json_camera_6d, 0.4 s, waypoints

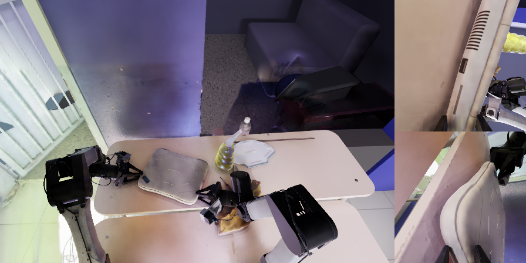R 10 256 819, -89 7 45, -26 -89 -38, 27. L -249 187 879, 90 20 38, 40 -73 -55, 29. Camera 800, 2 -68 -73
{"right": {"position": [0.010, 0.256, 0.819], "rotation": [-0.378, 0.457, -0.805, -0.261, -0.887, -0.381], "gripper": 0.027}, "left": {"position": [-0.249, 0.187, 0.879], "rotation": [-0.169, -0.650, 0.741, 0.395, -0.733, -0.553], "gripper": 0.029}}

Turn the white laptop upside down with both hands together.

{"right": {"position": [0.017, 0.245, 0.823], "rotation": [-0.349, 0.583, -0.734, -0.371, -0.805, -0.463], "gripper": 0.060}, "left": {"position": [-0.247, 0.180, 0.875], "rotation": [-0.134, -0.716, 0.685, 0.436, -0.663, -0.608], "gripper": 0.060}}
